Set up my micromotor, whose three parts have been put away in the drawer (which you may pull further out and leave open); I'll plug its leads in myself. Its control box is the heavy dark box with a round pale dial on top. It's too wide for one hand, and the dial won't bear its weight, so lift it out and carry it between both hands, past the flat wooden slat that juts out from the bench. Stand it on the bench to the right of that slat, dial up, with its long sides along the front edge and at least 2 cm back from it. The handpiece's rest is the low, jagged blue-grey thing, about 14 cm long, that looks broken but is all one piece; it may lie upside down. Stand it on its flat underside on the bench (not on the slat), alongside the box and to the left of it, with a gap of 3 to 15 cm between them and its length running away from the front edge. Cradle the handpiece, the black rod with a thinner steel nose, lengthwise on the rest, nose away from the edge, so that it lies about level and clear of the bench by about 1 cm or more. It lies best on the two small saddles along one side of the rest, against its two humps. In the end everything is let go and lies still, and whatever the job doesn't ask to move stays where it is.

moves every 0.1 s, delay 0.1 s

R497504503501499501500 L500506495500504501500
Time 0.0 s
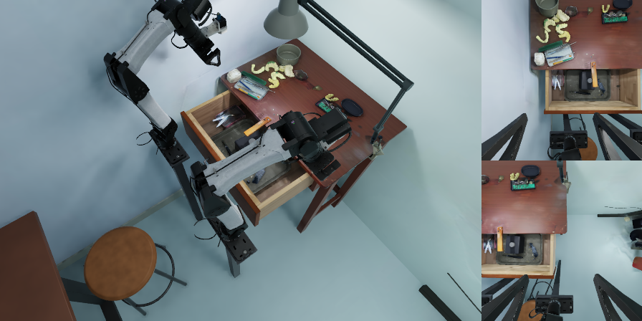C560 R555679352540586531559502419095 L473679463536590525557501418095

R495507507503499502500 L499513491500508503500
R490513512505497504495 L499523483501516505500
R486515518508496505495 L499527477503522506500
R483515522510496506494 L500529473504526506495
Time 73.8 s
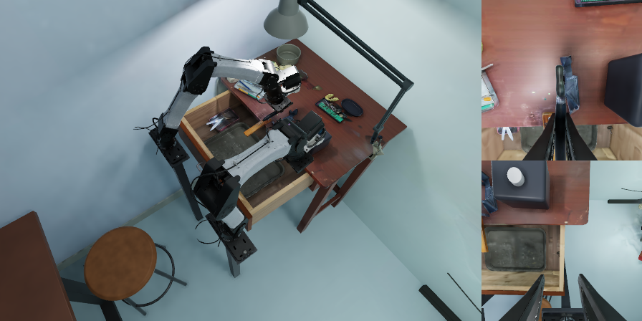C560 R549712368529593522559501419050 L543735447527595518557499418015

L511522504
L508522503
L507518503
L507519502
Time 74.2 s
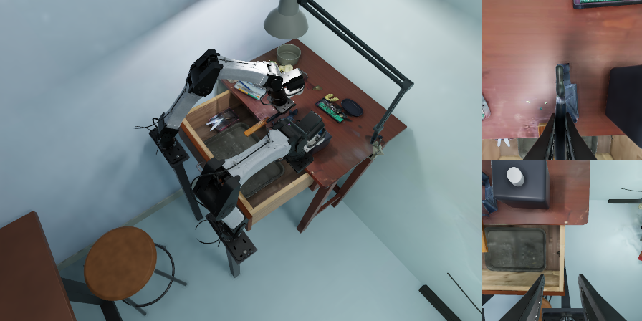C560 R549712368529593522559501419050 L546739448526595518557499418015

L506519502
L506520502
L505521502
L504523502
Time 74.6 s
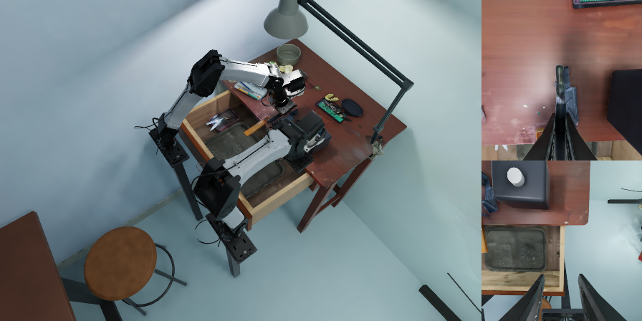C560 R549712368529593522559501419050 L547741448527595518557499418015

L503524502
L502522502
L500521501
L499519500
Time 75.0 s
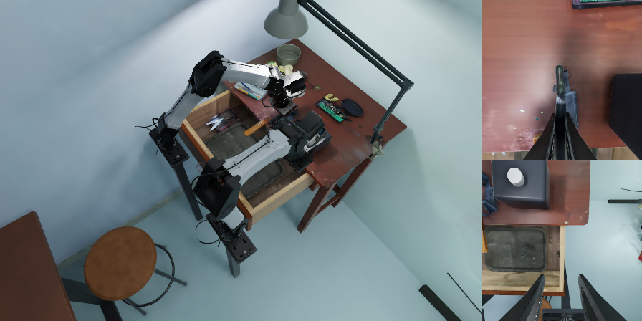C560 R549712368529593522559501419050 L548742449528594518558499418015

L499518500500500503500
L498518500500500503500
L498519500500500503500
L497517500500500503500
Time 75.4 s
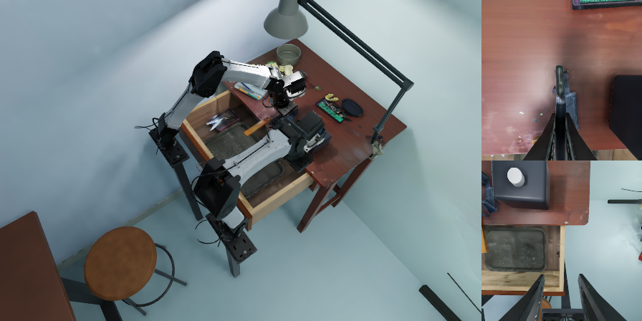C560 R549712368529593522559501419050 L549743449528594518558499418015

L497512500500500503500
L496509499499500503500
L496507498
L496507498
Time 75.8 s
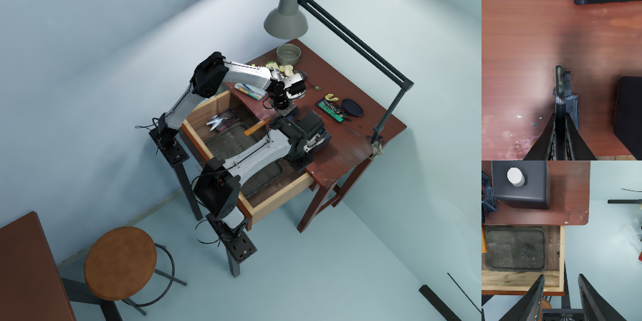C560 R549712368529593522559501419050 L549745449528594519558499418015

L497507499
L497507498
L497507499
L497507498
L497506499
L497506499
L497506499
L497506499
L497506499
L497506499
L497506499500500502514
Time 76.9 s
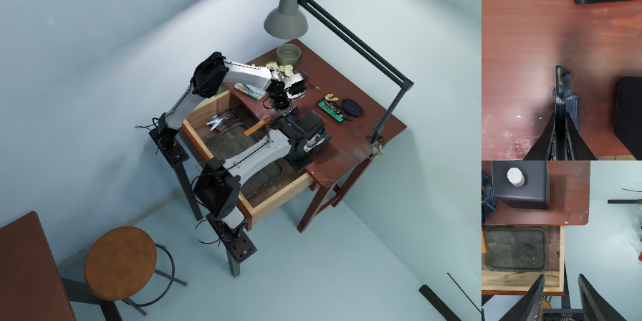C560 R549712368529593522559501419050 L549745449527594519558499418015

L497505499500500502508
L497502499500500502513
L499492499500500499507
L499486499500500499506
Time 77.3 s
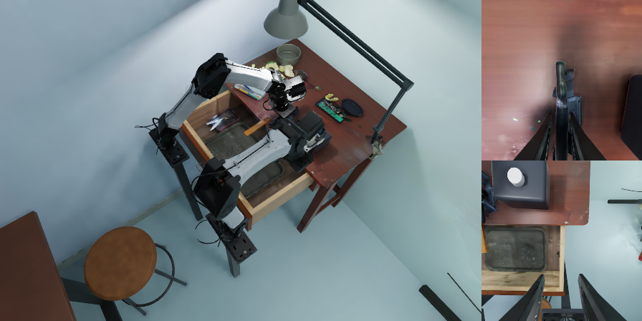C560 R549712368529593522559501419050 L548748449525595518558500418026

L499481497
L498471496
L497461495
L489449493
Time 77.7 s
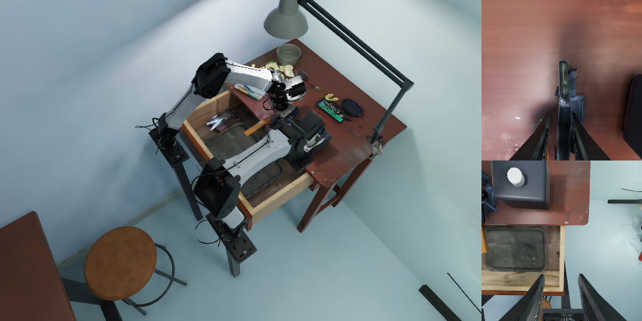C560 R549712368529593522559501419050 L547748450523596519558502419032

L482439491500501496500
L472429488500501495509
L465424486501501494509
L463425486501501493510
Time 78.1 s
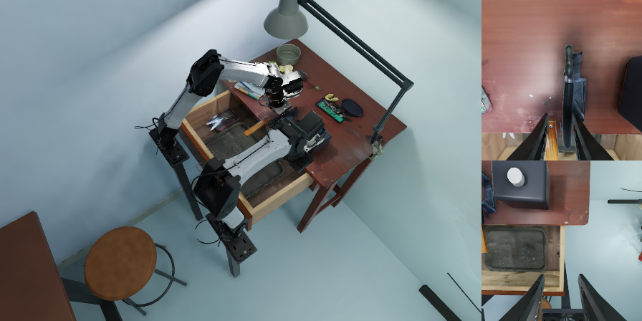C560 R549712368529593522559501419050 L540739448519597517558503419038

L462430486501500493505
L474447490501500493500
L486462494501500494500
L497474496501500494500
